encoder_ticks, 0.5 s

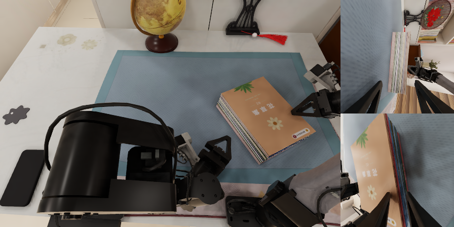R joints -43 113 78 -73 -30 -60, 274 -362 67, 16 56 -81, 26 -82 -51, 34. L joints -85 116 25 72 -48 -105, 158 -125 52, 79 -58 -22, 17 -14 98, 69. Camera -35 -2 548, 51 5 -86, 6 -100 -2
1559,3328,2939,1215,1703,1362,34,1077,3373,2332,2871,1502,856,69

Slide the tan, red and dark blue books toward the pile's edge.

1589,3236,2832,1286,1714,1405,34,1077,3373,2332,2871,1502,856,68
